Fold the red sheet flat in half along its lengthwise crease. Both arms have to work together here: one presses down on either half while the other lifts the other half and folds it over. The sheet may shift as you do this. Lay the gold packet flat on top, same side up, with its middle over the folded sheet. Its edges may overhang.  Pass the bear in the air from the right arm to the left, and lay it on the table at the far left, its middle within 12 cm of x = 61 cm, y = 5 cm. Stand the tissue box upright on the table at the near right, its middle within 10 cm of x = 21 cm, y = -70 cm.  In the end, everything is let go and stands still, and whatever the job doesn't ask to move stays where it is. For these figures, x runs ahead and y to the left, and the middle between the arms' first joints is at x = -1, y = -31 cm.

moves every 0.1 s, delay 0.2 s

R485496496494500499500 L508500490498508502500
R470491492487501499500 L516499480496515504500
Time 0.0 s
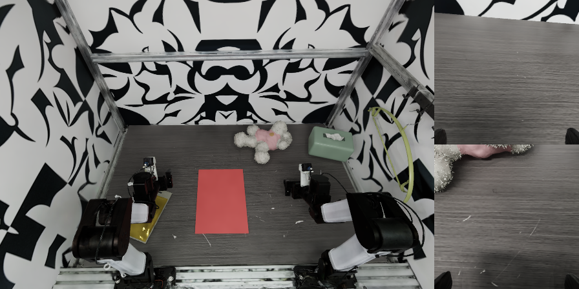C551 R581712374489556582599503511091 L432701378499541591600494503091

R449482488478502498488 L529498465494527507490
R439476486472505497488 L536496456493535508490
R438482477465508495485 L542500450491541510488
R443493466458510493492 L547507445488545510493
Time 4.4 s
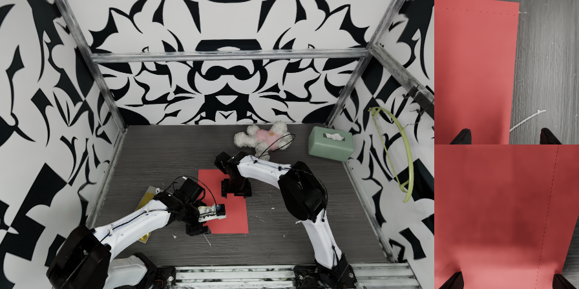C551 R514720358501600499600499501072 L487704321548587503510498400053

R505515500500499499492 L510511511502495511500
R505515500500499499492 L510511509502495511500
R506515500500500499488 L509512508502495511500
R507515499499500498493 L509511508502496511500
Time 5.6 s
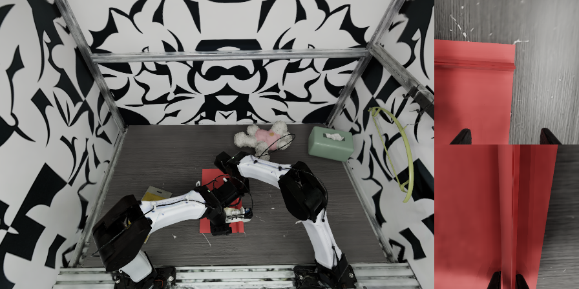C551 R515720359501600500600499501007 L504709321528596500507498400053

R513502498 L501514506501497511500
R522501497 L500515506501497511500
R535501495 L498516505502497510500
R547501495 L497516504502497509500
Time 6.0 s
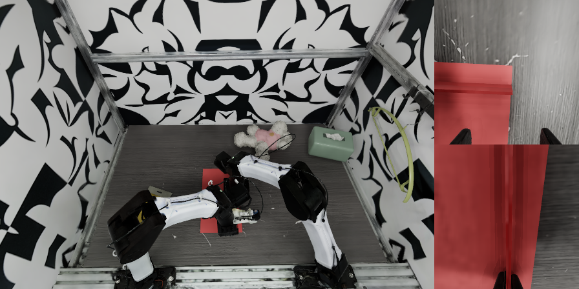C551 R514720359501600500600499501003 L508710321521598500507498400053

R555501496 L495516504502497508500
R557501496 L495516506502497507500
R551501496 L494515507503497506500
R546501496 L494515507503497505500
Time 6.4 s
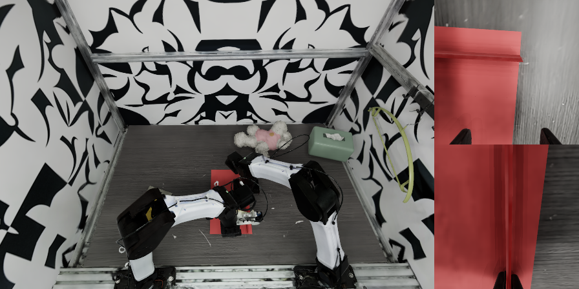C551 R526720358500600499600500500003 L509713321517598499507498400053

R536502496500497499498 L494515506503497504500
R531502496500497499498 L494516506503497504500
R522502497 L493519505503497505500
R516502497 L491523504502497506500
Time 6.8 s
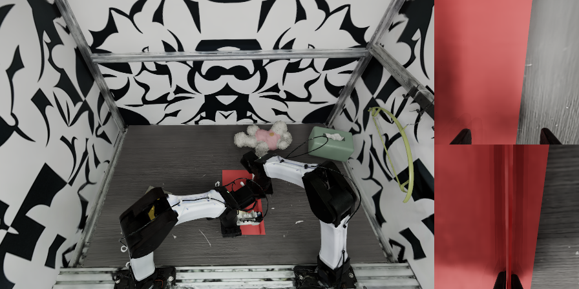C551 R538720357500600499600500500003 L510714321517599499507498400053

R512502497 L490525503502497506500
R511502497 L489525503502498506500
R511502497 L490521503502498505500
R511502497 L490518503502498505500
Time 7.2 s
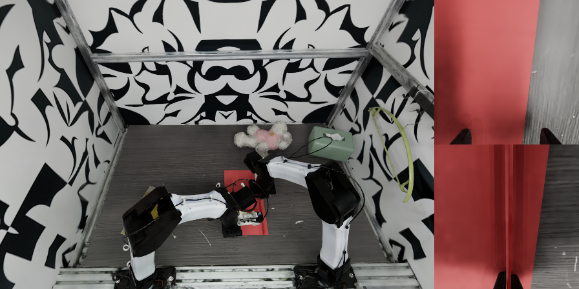C551 R540720357499600499600501501003 L510717322517599499508498400053

R510502498 L490516503502498505500
R508502499 L490515503502498505500
R505502499 L489515502502498506500
R504502500 L488515502502498506500
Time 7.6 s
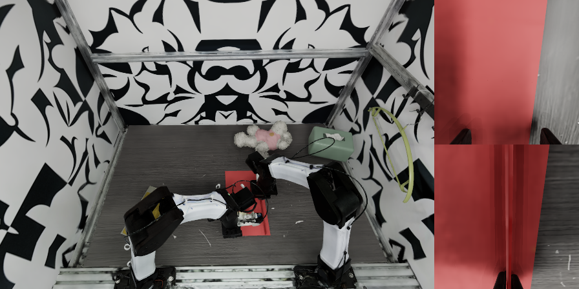C551 R541720356499600499600501502003 L510718322517598500508498400053

R503502500 L488515502502498506500
R503501500 L490512502501498505500
R503501500 L492509501501498504500
R503502500 L493509501501498504500
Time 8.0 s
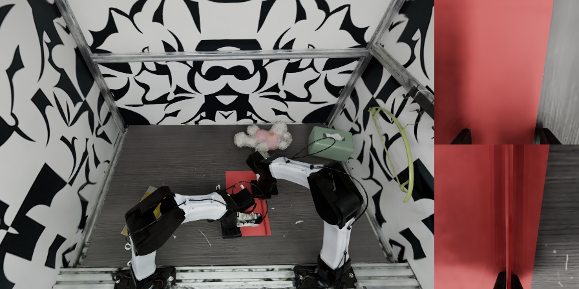C551 R542720356499600499600501502003 L510720322516599500508499400053

R503501500 L493508501500499504500
R503501499 L493508500500499503500
R503501499 L493508499499499503500
R503501500 L493508499499499503500
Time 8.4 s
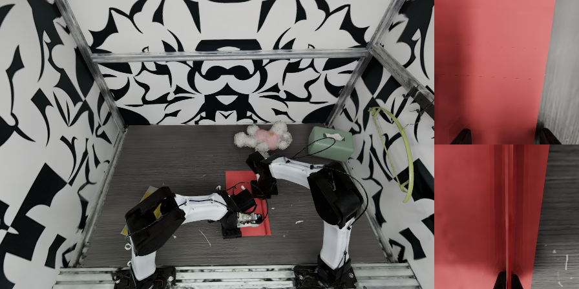C551 R542720356499600499600501502003 L510720322516599502508500400052

R503501500 L494508499499499503500
R503501499 L494508499499499503500
R503501499 L494507499499499503500
R503501499 L493508499499499503500
R503501499 L493507499499499503500
R503501500 L494507499499499503500
R503501499 L494507499499499503500
R503494500 L494507499499500503500
R503486500 L493507499499500503500
R500475500 L493507499499499503500
R497464499 L493507498499499503500
R486459499 L492508498499500504500
R476458497 L491507496498500504500
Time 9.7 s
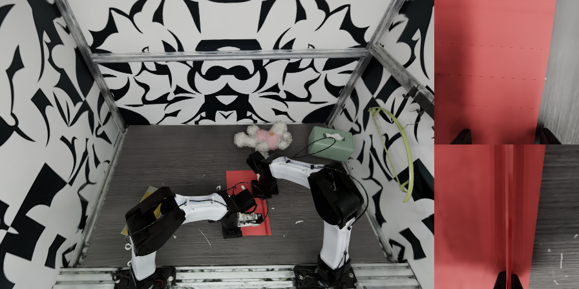C551 R542718357501600499600499502003 L511720323517599503508501400052

R465467496 L490507494497500504500
R455476494500501503498 L490507493496500504500
R451492495500501504498 L490507494496500504500
R450505495499501503498 L490507494496500504500
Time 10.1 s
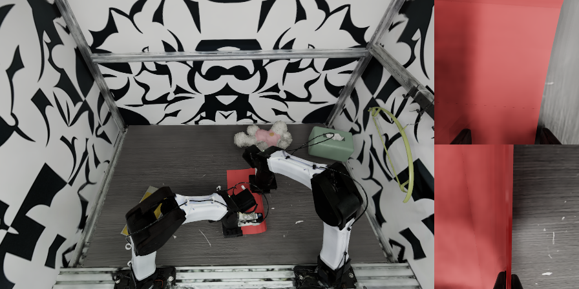C551 R539710357504600499600496502003 L511720324517598505509503400052

R457513496499501504498 L490507493497500504500
R461517496499501504498 L490507494497500504500
R469514496499501505498 L490507494496500504500
R473509496499500505498 L490506493496500504500
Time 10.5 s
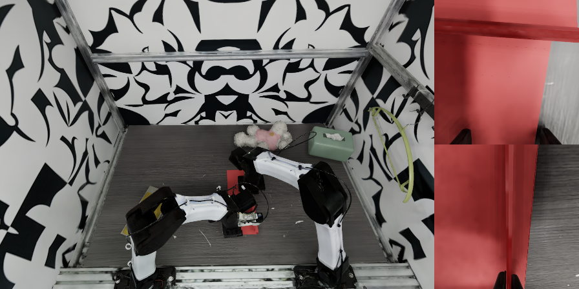C551 R529713357506600500600494502003 L511720324517598505509503400052

R477501496499500506517 L490506493496500504500
R479495496499500506517 L490506494497500504500
R478485496499500506531 L490506494497500504500
R478476496499501506519 L490506493496500504500
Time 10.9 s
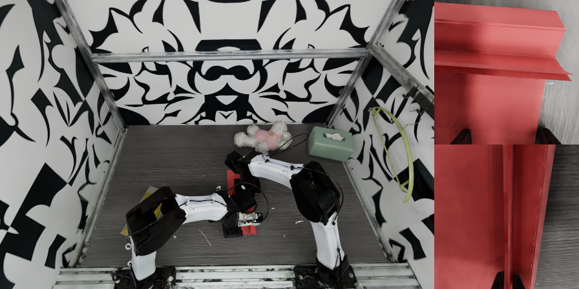C551 R526717357506600500600494502012 L511720324517598505509503400052

R477463497499501506519 L490507493496500504500
R476453497499501506509 L490506493496500504500
R478448495498500506505 L479497494497499504500
R482446492498500505500 L468488494496499504500
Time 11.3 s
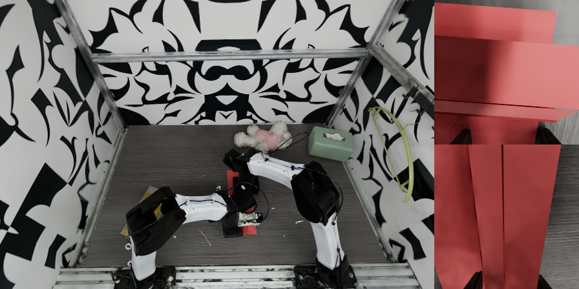C551 R524713358505600500600495502043 L511720324517598505509503400052

R487453489497500505500 L443478500496488505500
R491459488497500505500 L425468507495478506500
R499469488497501505500 L419460514497468504500
R505473490498501506500 L425452522500462501500
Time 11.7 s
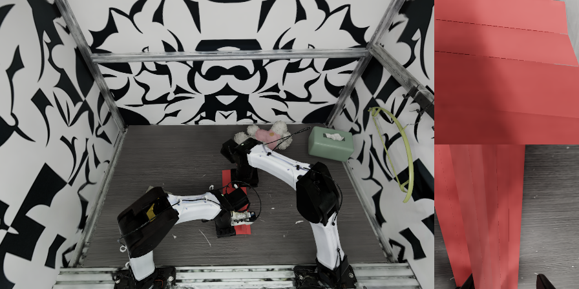C551 R522701359505600501600495502045 L500720323512599502516500401052

R509477491500500509500 L433457520502458499500
R513480491500499511500 L437465516501456500500
R509487491500497515500 L447476509500455499506
R501492492501495520500 L456481507500454499506
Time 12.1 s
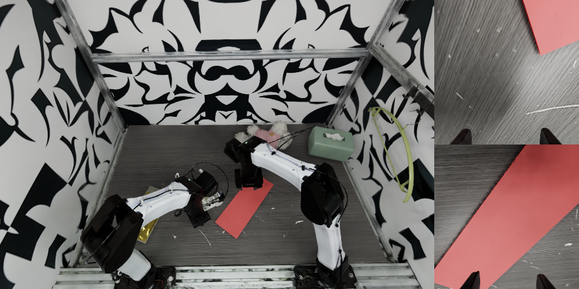C551 R527699356508600498600493502045 L474710330506600503554500416052

R493497490501493524500 L462484507501453498509
R488498491501492526500 L466485508502453498506
R485497494502492527496 L466485509503452498508
R483496495503492528500 L467486509504451498505
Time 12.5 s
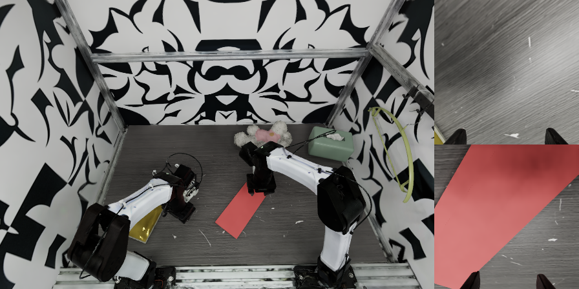C551 R537702351501600494600499504045 L459708332502600501587499451062

R482494496503492527500 L466486509504451498508
R481492497503492526500 L466486510504451499506
R478487502504494522500 L465486510504451499508
R476484504504495518500 L466486511504451500505
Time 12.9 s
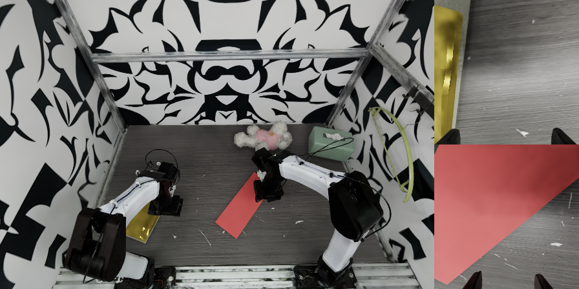C551 R540707347487599492599514508042 L447708334500600499600500499071

R475481506504496515500 L465486512504451500508
R477481505504497513500 L465486513504451500506
R479481504503498512500 L464486515504451501508
R480481503503498511500 L464485517504452501505
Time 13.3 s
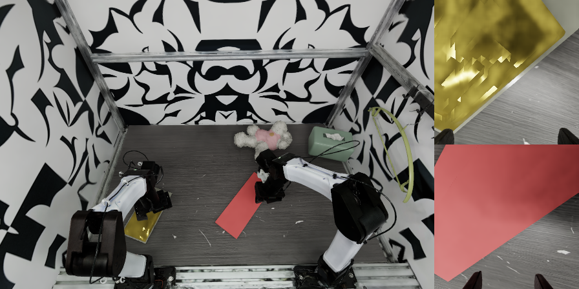C551 R540708347480598492597521512042 L435708334500600497588501548081

R482483503502499510500 L468484516504457502506
R485487503502499508500 L471485515504461502500
R490492503501500505500 L478485513505470502500
R494496501 L482485512505477502500
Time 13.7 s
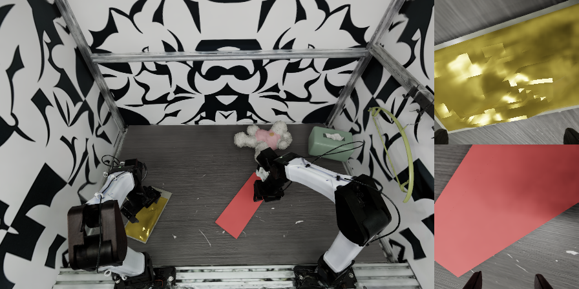C551 R537705347474596494596527513042 L425708337501600495556504583090

R497498501 L489484511505486502500
L493484511505492502500
L495485510505496502500
L495485509505498502500
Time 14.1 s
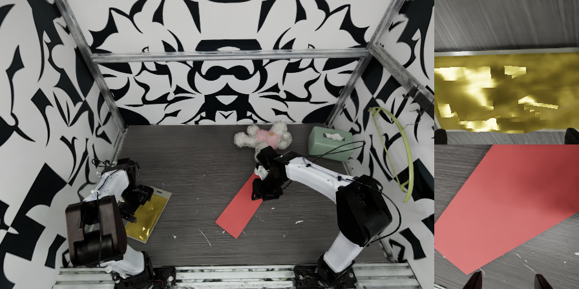C551 R535703348470595494594530513042 L420708338502600494537505593091

L495485510505498502500
L495485510505499502500
L496487508505499502500
L497491504503500501500
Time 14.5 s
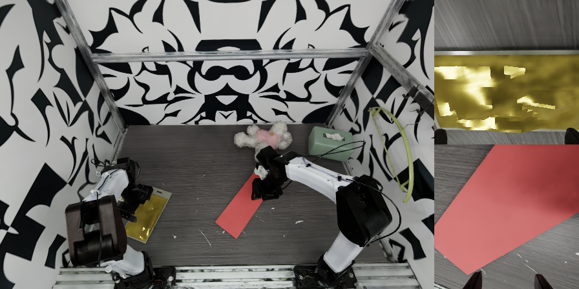C551 R535703348470595494594530513042 L420707339501600495535504594091

L499494501
L499495502
L500497502
L500498501
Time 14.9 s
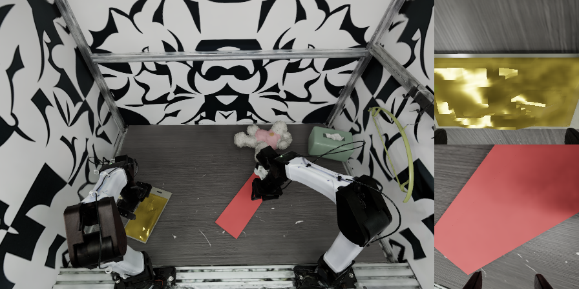C551 R535703348470595494594530513042 L419705340501600497534502594091

hold
hold
hold
hold
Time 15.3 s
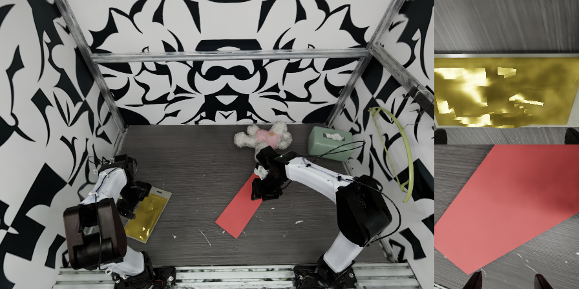C551 R535703348470595494595530513042 L419705340500600498534502594091

L505514499500499500500
L510528497
L512539496499499501500
L511543496
L506536502
L503531503
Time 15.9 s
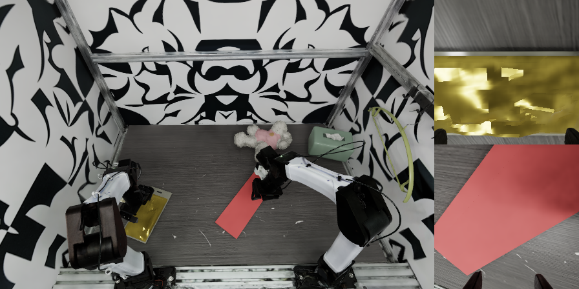C551 R535703348471595495595530513042 L421711338500600497533502594091

L502525503
L502523501
L510519500499502500500
L519515500498505500500
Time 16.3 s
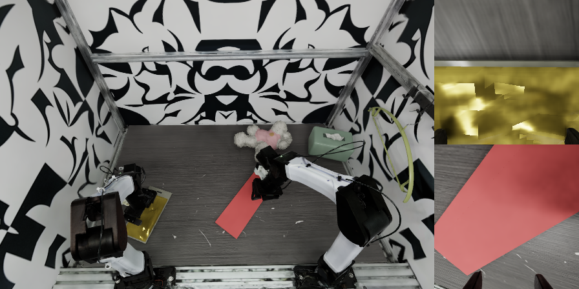C551 R535703348471595495595530513042 L422717339499600499533502595091

L535514502498511499500
L547514502498515498500
L556514501497518497500
L559514501497519497500
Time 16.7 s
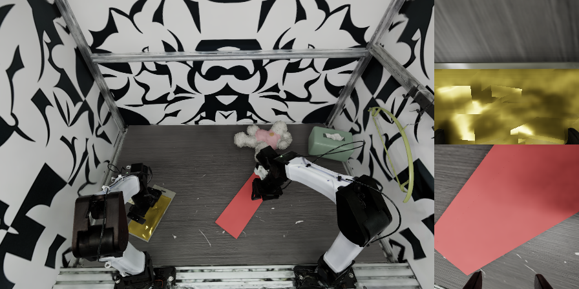C551 R535703348471595495595530513042 L427718341497600500540501592091

L560513502497519497500
L562513503497520496500
L563513503496520496500
L563513502496520496500
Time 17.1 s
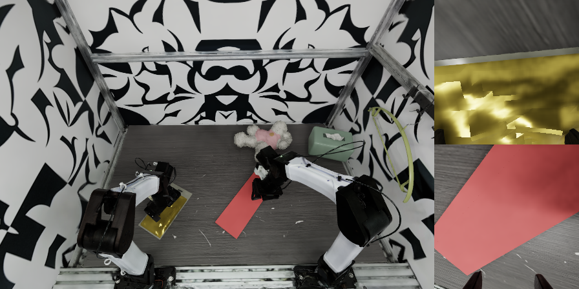C551 R535703348471595495595530513042 L444719344495600502560501580091

L562513501496520496500
L560513500496520496500
R484502505500494500500 L550513498495516497500
R468504511500488500500 L541513497495514497500
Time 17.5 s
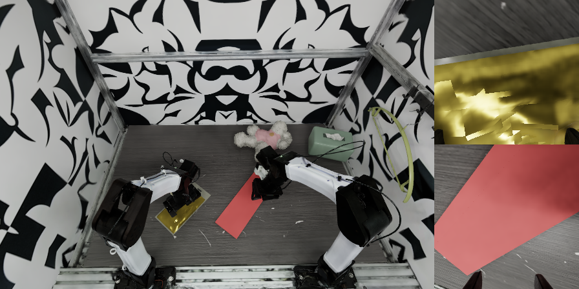C551 R535703348471595495595530513042 L463719347496600504577500564091

R451508518499482500500 L524499494495508497500
R446514518498478499500 L512484491496505497500
R445516516497477498500 L489478480500501492480
R446515514497476498500 L471475471504498487480
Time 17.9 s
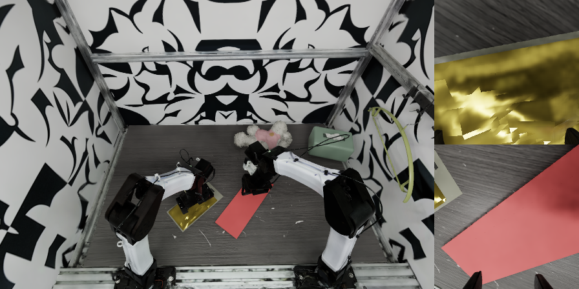C551 R523703354470595494592531524042 L473718348499600503584500554091

R450514511496476498500 L456480462508496483468
R454515509495477498500 L452488464510495481479
R468515503494481497500 L466497472509498483479
R479515497493484496500 L479500480507501485490
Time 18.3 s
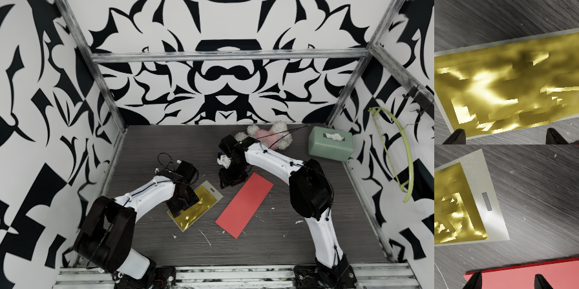C551 R502705364471595490584530546042 L462709339509599510580487558056

R495513489492490495500 L497502492504504489494
R503511488492494496500 L505504496502505492500
R508511487493496496500 L509505498501506494500
R506510490494497498500 L507506498500504496500
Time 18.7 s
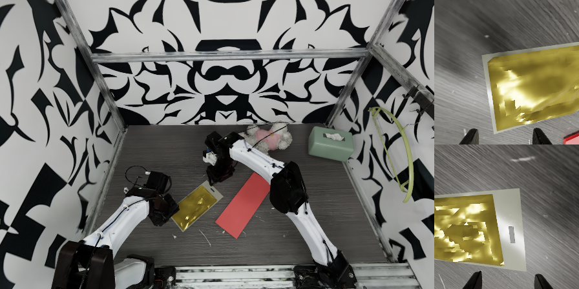C551 R493706367474596487577529557042 L452707333518597518575474561041

R504510493495498499500 L506506499500503496500
R503510493495498499500 L505505499500502497500
R503510494495499499500 L505505499500502497500
R503510496496499499500 L503503500
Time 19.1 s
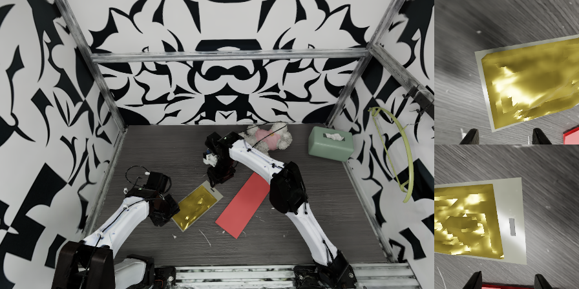C551 R494706365475596484576529558042 L453708333521596518576472559041

R502507498 L502502500
R501502499
hold
L499502499
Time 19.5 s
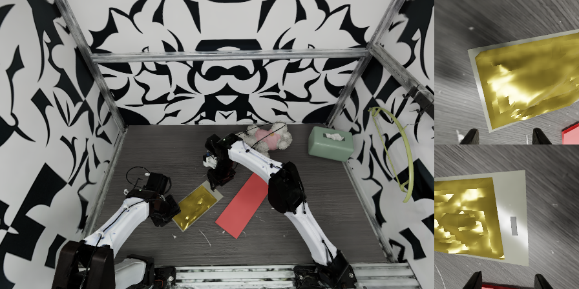C551 R494709364476595480576531558042 L454708333524595518576470557041

hold
hold
hold
hold
